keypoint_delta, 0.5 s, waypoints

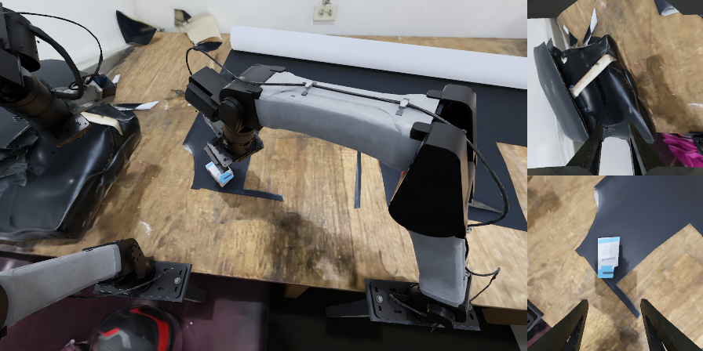R -89 414 332, -24 92 30, 78 0 62, 69. L -408 304 329, -40 81 42, 65 58 -50, 35. Camera 553, -3 83 56, 100 3 0

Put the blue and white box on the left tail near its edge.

R500504500499501498508500502 L500500500503502498497497503
